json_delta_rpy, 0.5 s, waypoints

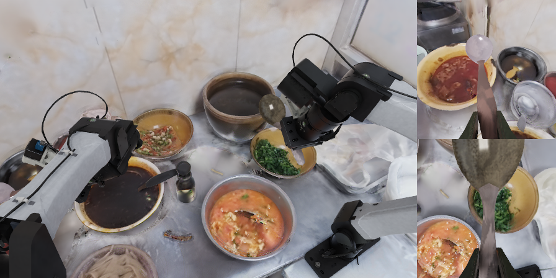R 216 -310 213, 41 -11 -90, -26 -97 0, 21. L 400 204 179, 48 71 -51, 84 -55 3, 21. Camera -74 84 710, 58 -34 -74, -50 -87 0

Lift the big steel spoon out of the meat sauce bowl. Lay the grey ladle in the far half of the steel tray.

{"right": {"position": {"x": 80.7, "y": -143.0, "z": -12.2}, "rotation": {"roll": 0.0, "pitch": 0.5, "yaw": 8.4}, "grip": 0.00}, "left": {"position": {"x": -42.4, "y": -107.2, "z": 22.7}, "rotation": {"roll": 10.1, "pitch": 1.9, "yaw": -30.9}, "grip": 0.00}}
